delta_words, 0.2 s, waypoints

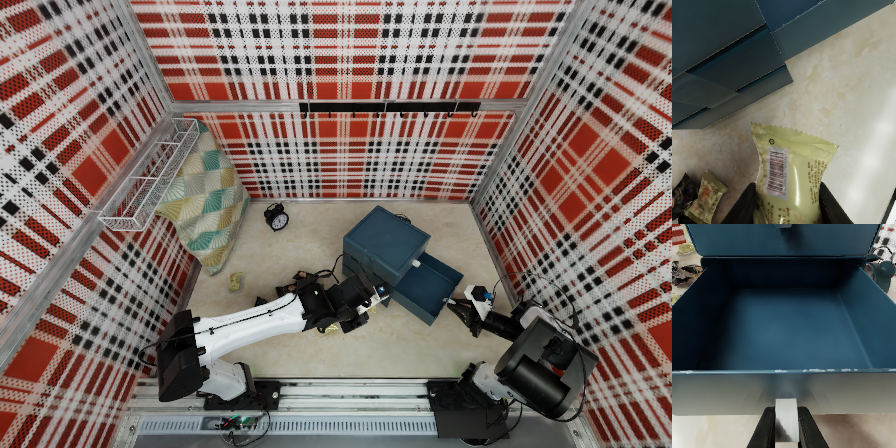R 350 784 338, -70 37 61, 66 1 75, 13. L 62 730 304, 41 84 36, 39 20 -90, 35. Camera 895, 0 77 64, 100 0 0

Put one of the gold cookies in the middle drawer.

R right 1 tipright 1 close 13 L right 100 up 36 near 8 tipaway 9 ccw 14 tipright 7 close 2
